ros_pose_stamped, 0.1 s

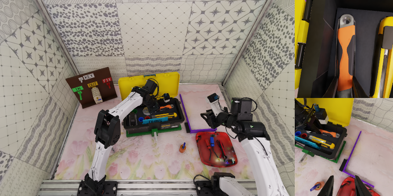R 285 -248 271, 67 38 -64, 49 -87 0, 36. L 425 -19 115, 18 -45 -87, -96 -27 -6, 23. Camera -107 29 895, 62 2 -78, 0 -100 -2
right_pose: {position: {x: 0.2846, y: -0.2477, z: 0.2713}, orientation: {x: -0.875, y: -0.232, z: -0.412, w: 0.108}}
right_gripper: {position: 0.0355}
left_pose: {position: {x: 0.4254, y: -0.0195, z: 0.1150}, orientation: {x: 0.766, y: -0.592, z: 0.215, w: 0.127}}
left_gripper: {position: 0.0229}

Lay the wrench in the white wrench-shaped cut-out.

right_pose: {position: {x: 0.2846, y: -0.2476, z: 0.2714}, orientation: {x: -0.874, y: -0.232, z: -0.413, w: 0.108}}
right_gripper: {position: 0.0344}
left_gripper: {position: 0.0000}
